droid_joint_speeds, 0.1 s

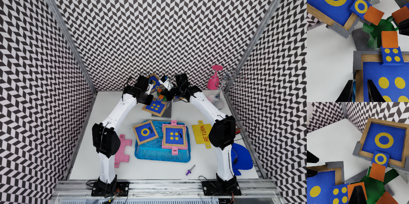R joints 24 124 120 -35 -26 -18, 511 5 233, 46 68 -57, 82 -57 -1, 0. L joints -24 114 116 -58 0 0, 462 98 218, 50 -23 -84, -41 -91 1, 25. Camera -107 58 905, 63 1 -78, -1 -100 -1

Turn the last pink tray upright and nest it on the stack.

[0.00, 0.00, 0.00, 0.00, 0.00, 0.00, 1.00, -0.01, 0.24, 0.69, -0.42, -0.01, 0.00, 0.73]
